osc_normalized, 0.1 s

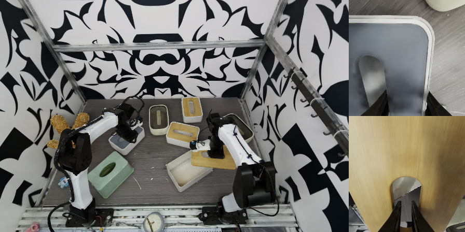R 239 -270 123, -4 0 -100, 99 -12 -3, 19. L 379 163 57, 7 -8 -99, -59 -81 2, 50. Camera -133 -87 888, 63 0 -77, -1 -100 -1

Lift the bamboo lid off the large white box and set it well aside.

[-0.017, -0.133, -0.011, -0.001, -0.002, -0.217, 0.36, -0.008, -0.021, -0.017, -0.006, -0.001, 0.042, 0.20]
